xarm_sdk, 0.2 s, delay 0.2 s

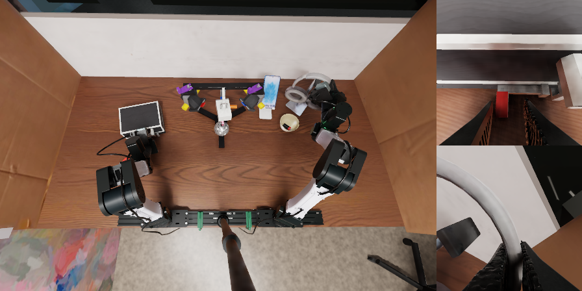R 544 -457 247, 98 -18 9, -18 -53 83, 12. L 363 370 26, 75 18 -64, 22 -97 -1, 30. Camera 26 39 902, 33 -2 -94, 0 -100 2
right.set_servo_cartesian([543.7, -456.9, 246.9, 83.8, -33.6, 82.8])
right.set_gripper_position(111)
left.set_servo_cartesian([363.0, 369.6, 25.7, -179.0, -50.3, 12.1])
left.set_gripper_position(284)

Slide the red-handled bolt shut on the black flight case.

right.set_servo_cartesian([548.1, -460.6, 213.3, 87.0, -34.5, 80.9])
right.set_gripper_position(0)
left.set_servo_cartesian([368.6, 343.9, 20.4, -179.5, -49.6, 12.9])
left.set_gripper_position(285)
